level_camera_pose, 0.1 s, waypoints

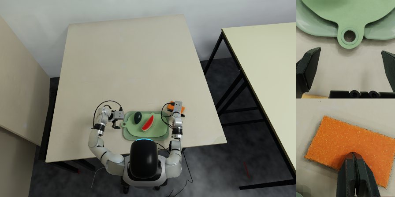R 214 1129 566, 15 65 74, 98 0 -19, 0. L -176 1093 448, 47 88 0, 0 0 -100, 82. Camera 1154, 1 87 50, 100 -1 0
R553782391515565574598500481000 L456773362547588500500500400082

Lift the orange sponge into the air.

R552782386513566574598501482000 L456773362547588500500499400082
